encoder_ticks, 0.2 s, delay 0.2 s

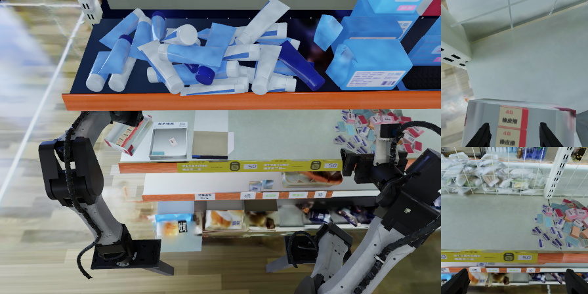R joints -42 38 66 -66 -33 -26, 188 -353 263, 86 -3 -50, -1 -100 5, 93. L joints 5 107 80 -32 11 21, 467 318 52, 52 -15 -84, -32 -95 -3, 48. Camera -111 25 824, 49 -3 -87, -3 -100 1
1571,2482,2804,1300,1668,1752,93,2103,3266,2958,1685,2176,2292,48

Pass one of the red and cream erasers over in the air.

1571,2482,2804,1300,1668,1752,93,2118,3291,2967,1683,2200,2344,48
